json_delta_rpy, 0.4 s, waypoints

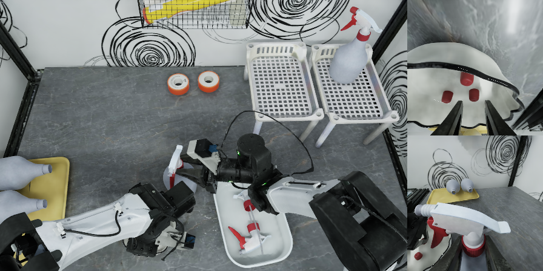R 324 48 148, 16 97 -17, 99 -17 -1, 31. L 181 144 39, 5 27 -96, -98 17 0, 31. Camera 6 1 845, 50 -1 -87, -2 -100 0

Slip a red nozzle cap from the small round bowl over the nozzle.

{"right": {"position": {"x": -0.3, "y": -0.1, "z": 0.0}, "rotation": {"roll": 0.0, "pitch": 0.1, "yaw": 0.0}, "grip": 0.27}, "left": {"position": {"x": 1.9, "y": 1.7, "z": -9.2}, "rotation": {"roll": -0.3, "pitch": 0.2, "yaw": 0.0}, "grip": 0.34}}
